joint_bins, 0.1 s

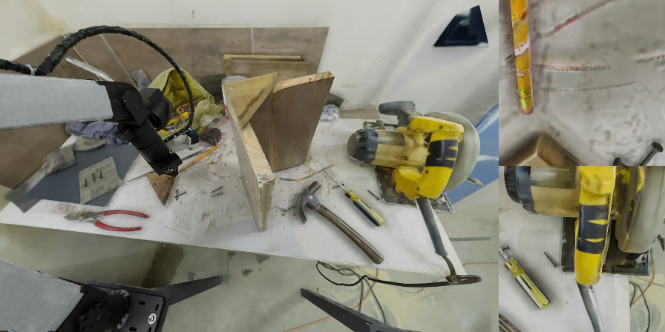R joints -13 78 98 -83 -7 -12, 279 -356 314, 46 1 -89, 0 -100 -1, 93. L joints -4 107 73 -58 0 33, 324 287 54, -3 0 -100, -61 -79 2, 2. Camera 112 12 457, 53 11 -84, 11 -99 -6

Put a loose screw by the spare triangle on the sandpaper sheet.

128 128 128 128 128 128 255 128 128 128 128 128 128 0
